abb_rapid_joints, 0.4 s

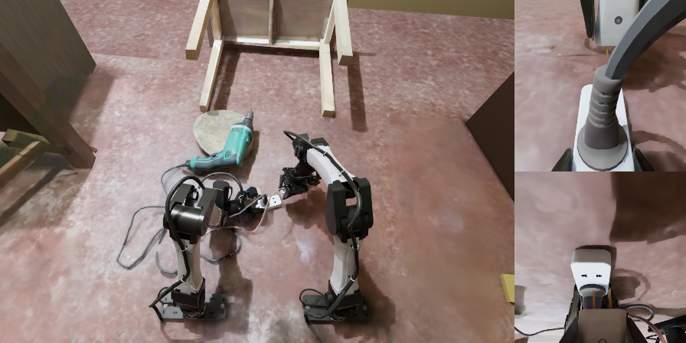R joints 12 121 98 -71 -25 82, 366 -67 85, -15 41 -90, -94 -34 0, 32. L joints -11 119 38 42 55 32, 350 14 19, 29 -89 -36, -95 -32 1, 44. Camera -103 28 943, 55 0 -84, 1 -100 1
T_ROB_R: MoveAbsJ [12.2,121.1,98.0,-71.3,-25.0,81.6], vmax, fine, tool0;
T_ROB_R: g_MoveTo 31.8;
T_ROB_L: MoveAbsJ [-11.0,118.6,38.0,42.1,55.1,32.3], vmax, fine, tool0;
T_ROB_L: g_MoveTo 43.6;

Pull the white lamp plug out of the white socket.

T_ROB_R: MoveAbsJ [11.6,113.2,83.7,-64.5,-13.0,82.2], vmax, fine, tool0;
T_ROB_R: g_MoveTo 0.0;
T_ROB_L: g_MoveTo 0.0;
